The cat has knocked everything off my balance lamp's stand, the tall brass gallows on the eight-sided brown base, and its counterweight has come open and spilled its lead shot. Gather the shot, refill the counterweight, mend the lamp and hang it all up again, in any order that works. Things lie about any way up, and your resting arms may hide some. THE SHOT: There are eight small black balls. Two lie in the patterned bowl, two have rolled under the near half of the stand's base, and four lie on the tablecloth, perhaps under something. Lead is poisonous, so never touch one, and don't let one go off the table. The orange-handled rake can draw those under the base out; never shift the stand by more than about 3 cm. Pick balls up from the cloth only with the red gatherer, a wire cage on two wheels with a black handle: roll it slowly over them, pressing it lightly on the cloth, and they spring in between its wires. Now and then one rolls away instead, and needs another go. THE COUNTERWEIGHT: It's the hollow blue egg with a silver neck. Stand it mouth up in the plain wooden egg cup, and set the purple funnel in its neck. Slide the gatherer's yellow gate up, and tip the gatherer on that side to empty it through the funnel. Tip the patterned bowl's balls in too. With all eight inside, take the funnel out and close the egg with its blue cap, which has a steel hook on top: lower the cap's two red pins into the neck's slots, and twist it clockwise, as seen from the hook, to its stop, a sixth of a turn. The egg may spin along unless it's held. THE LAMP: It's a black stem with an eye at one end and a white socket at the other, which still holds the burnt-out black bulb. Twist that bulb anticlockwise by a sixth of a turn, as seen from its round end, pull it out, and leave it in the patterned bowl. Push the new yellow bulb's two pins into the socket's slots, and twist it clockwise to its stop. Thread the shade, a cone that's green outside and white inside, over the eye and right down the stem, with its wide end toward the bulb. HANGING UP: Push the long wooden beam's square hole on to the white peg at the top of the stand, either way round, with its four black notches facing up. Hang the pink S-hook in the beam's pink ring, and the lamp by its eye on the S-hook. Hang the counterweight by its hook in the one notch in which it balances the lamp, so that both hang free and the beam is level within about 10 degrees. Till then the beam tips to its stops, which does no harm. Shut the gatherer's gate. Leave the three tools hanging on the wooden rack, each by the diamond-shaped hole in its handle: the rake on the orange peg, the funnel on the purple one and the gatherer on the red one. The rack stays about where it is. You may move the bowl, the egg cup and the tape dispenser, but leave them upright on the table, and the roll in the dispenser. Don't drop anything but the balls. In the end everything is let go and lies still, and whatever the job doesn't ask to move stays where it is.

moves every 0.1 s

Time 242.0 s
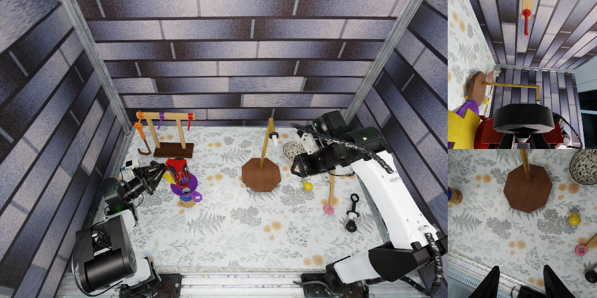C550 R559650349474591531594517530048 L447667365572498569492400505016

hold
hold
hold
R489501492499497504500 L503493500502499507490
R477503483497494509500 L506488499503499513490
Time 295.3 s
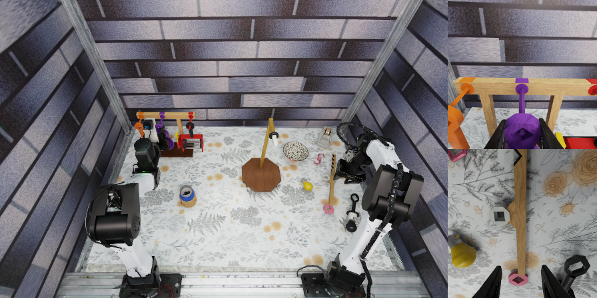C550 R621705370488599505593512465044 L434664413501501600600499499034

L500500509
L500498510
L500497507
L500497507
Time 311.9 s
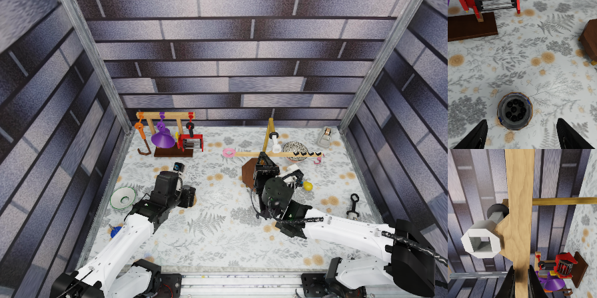C550 R531645362500501600498600499014 L463689355522569569596495474073

hold
hold
hold
R500500503500500498490
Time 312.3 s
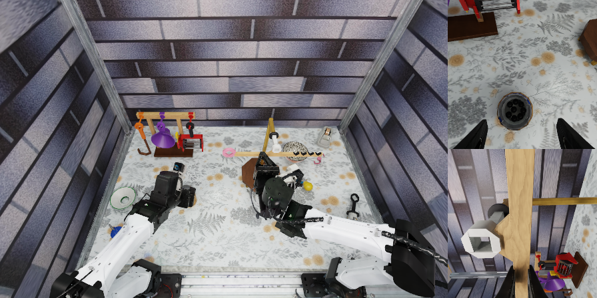C550 R531645362500501600499600499014 L463689355522569569596495474073

R499501505
R499501506
R499501506500499498490
R500500505
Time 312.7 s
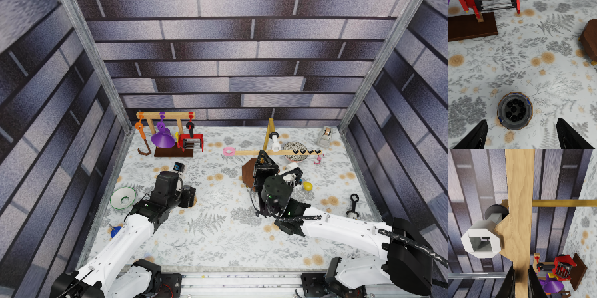C550 R531645364500501600501600499014 L463689355522569569596495474073

R500499504
R499499503
R500500502
hold
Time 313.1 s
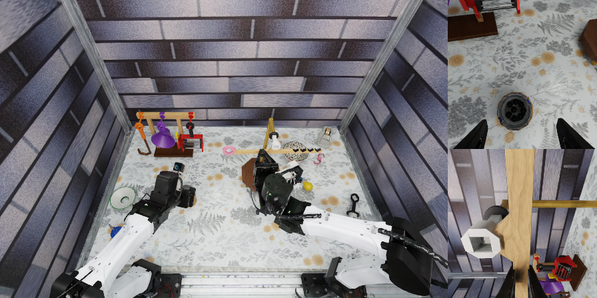C550 R531645365499501600501600499014 L463689355522569569596495474073

hold
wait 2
R499499503
R498499506
R498499509
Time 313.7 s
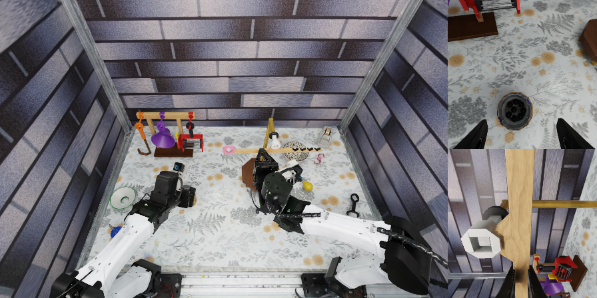C550 R531645366499501600502600499014 L463689355522569569596495474073

R498499510
R499499510
R499499510
R499499509
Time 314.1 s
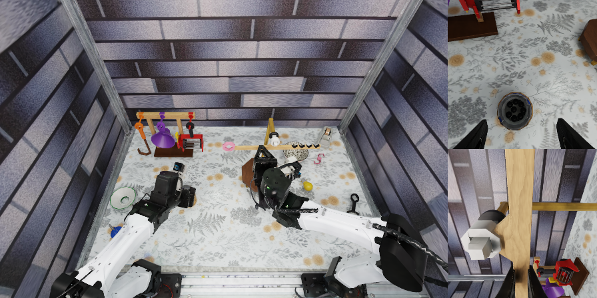C550 R531645369500501600502600499014 L463689355522569569596495474073

R499499508
R499499508
R499499507
R499499505
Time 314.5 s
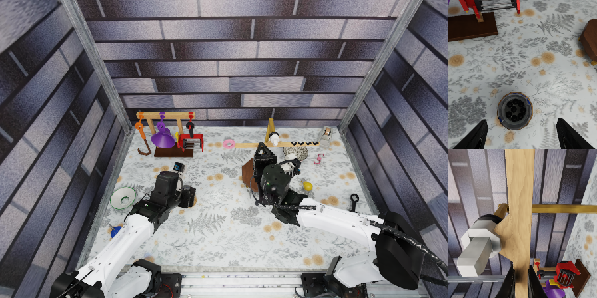C550 R531645372500501600502600499014 L463689355522569569596495474073

R499499502
hold
hold
hold
R499499500501500501537
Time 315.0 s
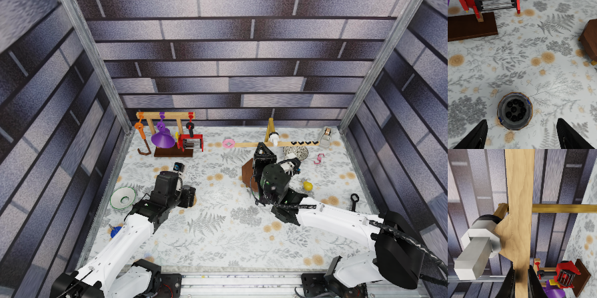C550 R531645372499501600502600499018 L463689355522569569596495474073

R499499500501500501537
R499499500501500501528
hold
R500502500
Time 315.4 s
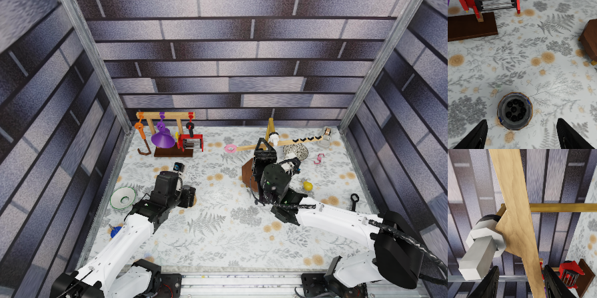C550 R531644372499500600500600500050 L463689355522569569596495474073

R500503500
R504504487499502498500
R507506473498504498500
R508507460498503498500
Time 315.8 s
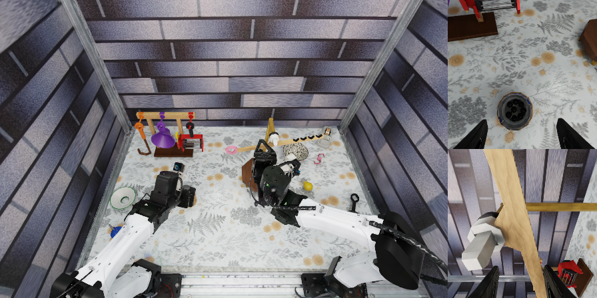C550 R530645369499500600501600500050 L463689355522569569596495474073

R508506451498501498500
R518506459497498497500
R526509470494496495500
R538517479491492488500
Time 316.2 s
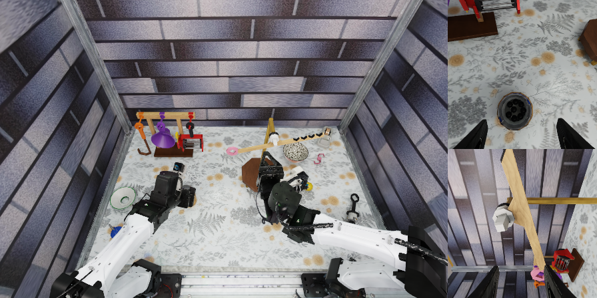C550 R534643357495501600501600499050 L463689355522569569596495474073

R543524483488488484500
R544537490485485476500
R537548494483483470500
R528555501480481465500
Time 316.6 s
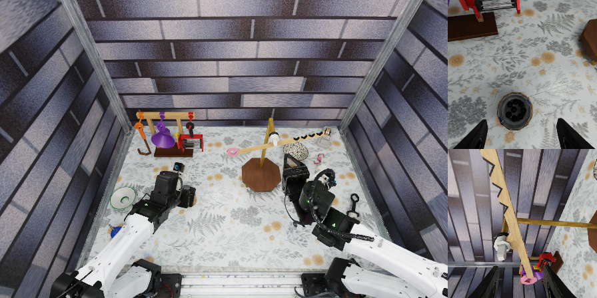C550 R551646355488510599517598492050 L463689355522569569596495474073

R522559505478480463500
R520560510476478463505
R520556513475477464505
R522548518476475467505
